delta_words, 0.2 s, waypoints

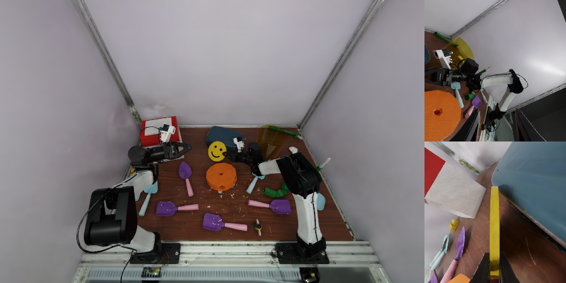R 72 743 523, -84 30 45, 49 76 43, 7. L -106 504 389, 98 -7 20, 4 -86 -50, 44. Camera 800, -1 77 64, 100 1 0

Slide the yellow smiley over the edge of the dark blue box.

R up 3 away 1 tipaway 1 close 7 L right 0 close 1
